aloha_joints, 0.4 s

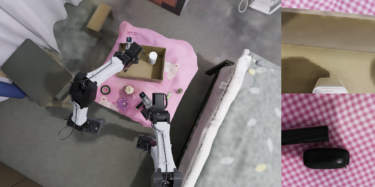R joints 17 72 43 -48 -9 -36, 218 -136 79, 17 22 -96, 81 -59 1, 81. L joints -23 127 97 -35 -18 -36, 500 75 59, 49 13 -86, 28 -96 2, 26. Camera 154 -94 930, 15 4 -99, 29 -96 0
[-0.404, 2.209, 1.692, -0.616, -0.310, -0.625, 0.27, 0.296, 1.249, 0.745, -0.834, -0.153, -0.626, 0.86]

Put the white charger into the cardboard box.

[-0.401, 2.235, 1.680, -0.582, -0.346, -0.635, 0.00, 0.299, 1.254, 0.746, -0.844, -0.162, -0.631, 0.87]
